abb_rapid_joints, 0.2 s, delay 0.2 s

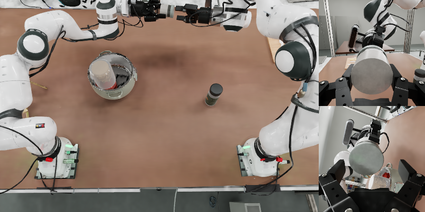R joints 10 22 11 -108 106 120 -63, 628 -88 335, 20 98 -8, 31 -15 -94, 88. L joints 9 67 -62 -72 -50 128 114, 636 -34 337, -18 -98 5, -98 18 -1, 59. Camera -223 -5 1148, 39 0 -92, 0 -100 0
T_ROB_R: MoveAbsJ [9.5,22.1,11.4,-107.7,105.8,120.4,-63.2], vmax, fine, tool0;
T_ROB_R: g_MoveTo 87.6;
T_ROB_L: MoveAbsJ [8.7,67.5,-61.9,-71.8,-49.8,127.7,114.3], vmax, fine, tool0;
T_ROB_L: g_MoveTo 59.3;

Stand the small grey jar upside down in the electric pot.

T_ROB_R: MoveAbsJ [8.5,6.5,9.7,-120.4,95.6,123.3,-53.7], vmax, fine, tool0;
T_ROB_R: g_MoveTo 87.7;
T_ROB_L: MoveAbsJ [13.7,57.3,-61.0,-80.0,-46.0,129.2,107.6], vmax, fine, tool0;
T_ROB_L: g_MoveTo 19.8;
